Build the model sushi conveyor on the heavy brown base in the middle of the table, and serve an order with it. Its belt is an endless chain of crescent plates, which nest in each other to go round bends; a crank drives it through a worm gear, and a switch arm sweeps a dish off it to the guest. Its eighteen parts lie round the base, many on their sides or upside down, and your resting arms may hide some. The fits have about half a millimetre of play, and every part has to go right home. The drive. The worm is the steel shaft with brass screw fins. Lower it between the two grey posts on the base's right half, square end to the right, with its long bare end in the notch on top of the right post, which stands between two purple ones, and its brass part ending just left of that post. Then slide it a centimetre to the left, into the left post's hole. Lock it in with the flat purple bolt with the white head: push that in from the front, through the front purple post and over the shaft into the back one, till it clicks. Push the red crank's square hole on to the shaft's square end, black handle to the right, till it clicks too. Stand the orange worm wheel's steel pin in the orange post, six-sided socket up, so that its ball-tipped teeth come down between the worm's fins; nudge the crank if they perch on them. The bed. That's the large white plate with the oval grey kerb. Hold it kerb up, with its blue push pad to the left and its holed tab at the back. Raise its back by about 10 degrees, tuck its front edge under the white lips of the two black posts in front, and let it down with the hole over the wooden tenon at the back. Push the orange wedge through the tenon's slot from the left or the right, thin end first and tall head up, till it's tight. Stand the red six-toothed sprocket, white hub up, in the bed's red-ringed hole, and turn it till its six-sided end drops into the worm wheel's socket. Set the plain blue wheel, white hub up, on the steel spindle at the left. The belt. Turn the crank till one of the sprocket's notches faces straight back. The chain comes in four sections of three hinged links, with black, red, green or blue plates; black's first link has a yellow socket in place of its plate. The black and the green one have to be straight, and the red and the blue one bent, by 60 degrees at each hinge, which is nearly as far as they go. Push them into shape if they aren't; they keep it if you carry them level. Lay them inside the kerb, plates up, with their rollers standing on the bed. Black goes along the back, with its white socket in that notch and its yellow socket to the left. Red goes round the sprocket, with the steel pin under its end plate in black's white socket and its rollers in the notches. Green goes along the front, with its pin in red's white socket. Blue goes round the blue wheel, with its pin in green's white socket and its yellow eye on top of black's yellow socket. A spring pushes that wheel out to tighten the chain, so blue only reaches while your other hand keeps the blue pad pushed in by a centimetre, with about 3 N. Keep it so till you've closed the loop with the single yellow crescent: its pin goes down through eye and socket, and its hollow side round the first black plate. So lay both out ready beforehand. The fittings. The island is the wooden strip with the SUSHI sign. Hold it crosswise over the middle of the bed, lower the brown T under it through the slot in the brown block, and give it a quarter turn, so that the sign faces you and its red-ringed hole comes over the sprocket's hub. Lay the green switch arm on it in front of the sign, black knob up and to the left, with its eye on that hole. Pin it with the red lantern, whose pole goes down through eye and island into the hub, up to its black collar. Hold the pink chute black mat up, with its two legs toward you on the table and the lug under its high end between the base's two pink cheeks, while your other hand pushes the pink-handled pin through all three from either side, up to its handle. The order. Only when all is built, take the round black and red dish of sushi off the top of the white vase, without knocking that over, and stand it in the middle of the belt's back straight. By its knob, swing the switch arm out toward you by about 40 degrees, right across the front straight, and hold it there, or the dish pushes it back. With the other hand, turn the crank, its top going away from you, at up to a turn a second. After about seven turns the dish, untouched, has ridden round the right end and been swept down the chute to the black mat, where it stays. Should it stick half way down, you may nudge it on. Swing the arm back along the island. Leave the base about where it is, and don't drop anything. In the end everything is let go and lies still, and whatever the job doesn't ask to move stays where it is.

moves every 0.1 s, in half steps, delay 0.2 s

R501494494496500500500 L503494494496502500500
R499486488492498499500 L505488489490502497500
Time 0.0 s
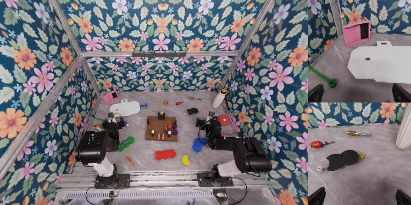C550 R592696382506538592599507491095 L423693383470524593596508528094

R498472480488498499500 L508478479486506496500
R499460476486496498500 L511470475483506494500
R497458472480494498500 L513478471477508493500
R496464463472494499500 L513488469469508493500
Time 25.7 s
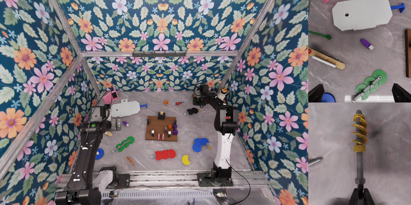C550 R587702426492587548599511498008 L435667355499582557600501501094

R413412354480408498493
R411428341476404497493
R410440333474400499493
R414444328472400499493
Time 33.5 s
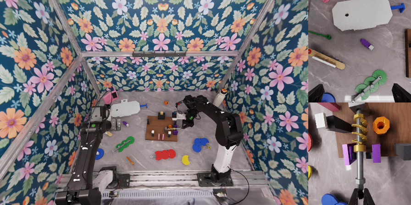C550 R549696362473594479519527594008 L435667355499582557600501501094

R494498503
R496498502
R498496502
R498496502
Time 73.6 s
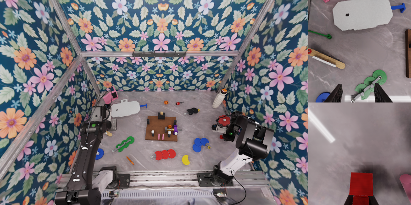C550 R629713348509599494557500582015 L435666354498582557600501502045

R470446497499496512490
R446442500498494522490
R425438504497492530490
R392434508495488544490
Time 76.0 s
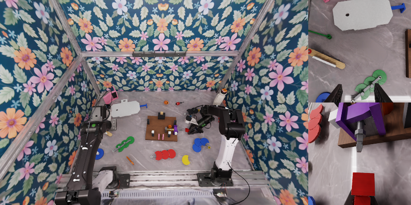C550 R562710359430565471504544590015 L435666354498582557600501502045

R487492491491504507490
R487492491491504507490
R487492491491504507490
R487492489491504507490
R489494489491504507490
R491496489491504505490
R493496489492502503490
R495498491492502503490
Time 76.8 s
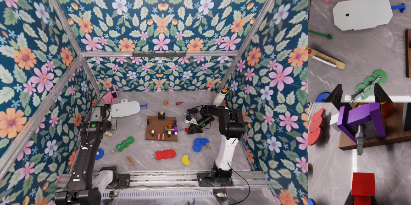C550 R561710359428564471504545589015 L435666354498582557600501502045

R495498491494502503490
R495498489494502503490
R495496491494502503490
R495496491494502501490
R495496491494502501490
R497496492494500501490
R497496492494500501490
R497496492
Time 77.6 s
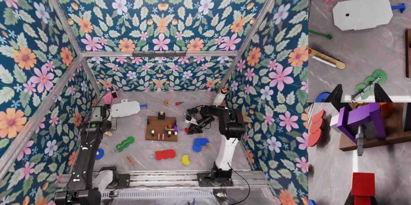C550 R560710359428563471505546589015 L435666354498582557600501502045

R495496491494500501490
R485498492494500501490
R475498493494502501490
R468498495
R470498497
R480496500
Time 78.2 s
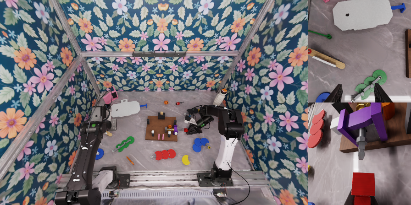C550 R558710358429563470504547588015 L435666354498582557600501502045

R490494501
R494494501
R496494500
R496494498
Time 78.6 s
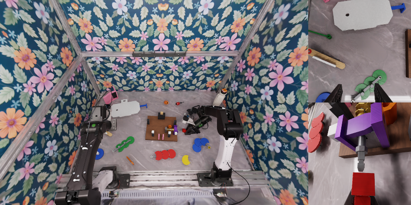C550 R556710358428563470505548588015 L435666354498582557600501502045

R496494498
R496494498
R496492498
R496492498
R496492498
R496492498
R496492498
R496492500
R498494500
R498494500
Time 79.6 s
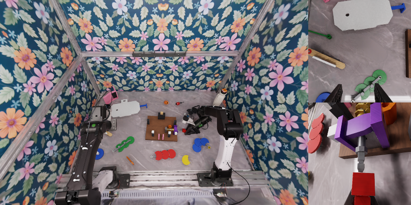C550 R556710358428562470505549587015 L435666354498582557600501502045

R498494500
R498494500
R500494502
R500494502
R500494502
R500494502
R500494502
R500494502
R500494502
R500494500
R500496500
R500498500
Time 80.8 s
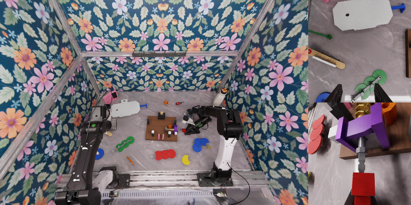C550 R555710358427562470505549587015 L435666354498582557600501502045

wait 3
R494500499
R490500499
R486500500
R484500502
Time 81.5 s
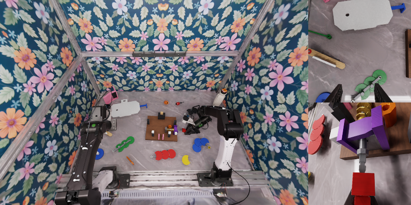C550 R555710358428562470505548587015 L435666354498582557600501502045

R482502502
R482502502
R490502501
R494504499
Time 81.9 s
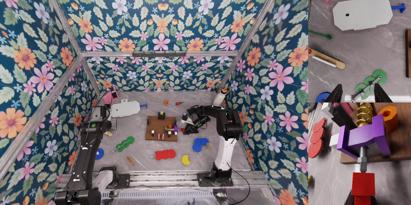C550 R552709358427562470505548587015 L435666354498582557600501502045

R496504500
R498504500
hold
hold
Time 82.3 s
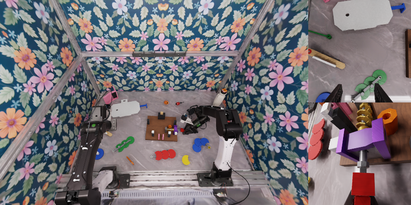C550 R552709358427562470505549587015 L435666354498582557600501502045

R498504500
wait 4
R488498503502500502490
R477492504503500506490
R471488505503500508490
R469486507503500510490
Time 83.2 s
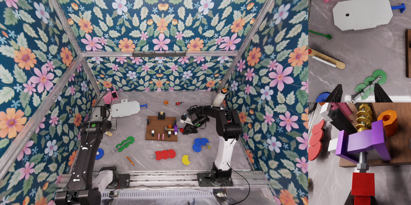C550 R550709359427562470505548588015 L435666354498582557600501502045

R471486507503500510490
R473486507505500511490
R481490504503498506490
R490494503504498504490
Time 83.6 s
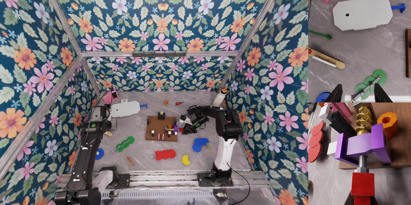C550 R550709359427562470506549587015 L435666354498582557600501502045

R494498501502498502490
R500500500502498500490
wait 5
R498500500500500500490
R498500500500500500525
R498500500500500500525
R500500500500500500520
hold
